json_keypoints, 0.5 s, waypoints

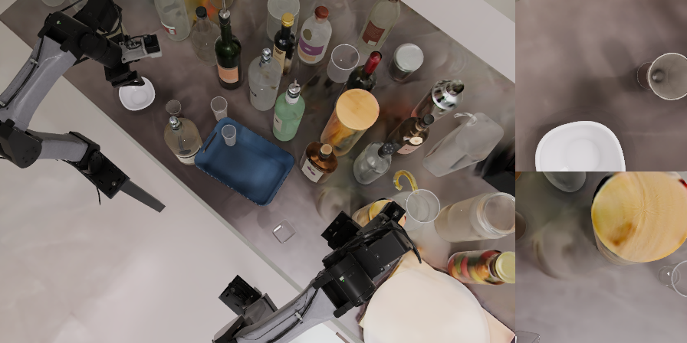R 277 -355 309, 47 0 -88, -1 -100 -1, 92. L 258 309 216, 30 -24 -92, -60 -80 1, 66. Camera 82 -225 1218, 17 13 -98, 65 -76 1
{"right": {"points": [221.0, -355.8, 415.5, 277.2, -299.4, 309.7, 276.6, -411.4, 309.0]}, "left": {"points": [222.0, 337.9, 327.0, 232.5, 274.6, 216.9, 283.7, 343.1, 215.7]}}

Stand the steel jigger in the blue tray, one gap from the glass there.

{"left": {"points": [228.2, 319.5, 294.2, 217.4, 253.8, 185.7, 289.8, 298.8, 184.7]}}
